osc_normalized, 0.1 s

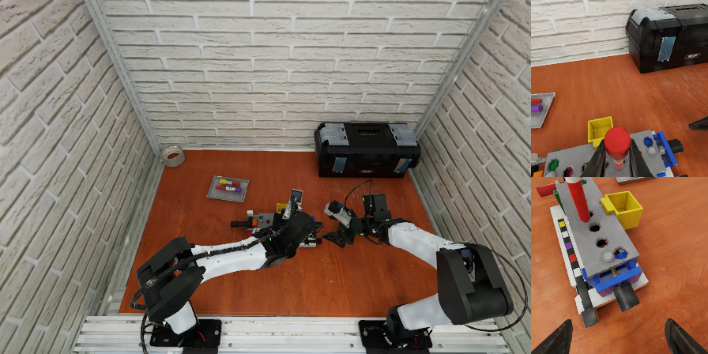R 311 -144 84, 33 69 -64, 90 -43 0, 80. L 322 -12 178, 89 -20 -40, -23 -97 -2, 20. Camera -118 80 895, 62 0 -78, 0 -100 1

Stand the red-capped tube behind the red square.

[0.000, 0.000, 0.000, 0.000, 0.000, 0.000, -0.71, 0.000, -0.003, -0.005, 0.000, -0.004, 0.000, 1.00]
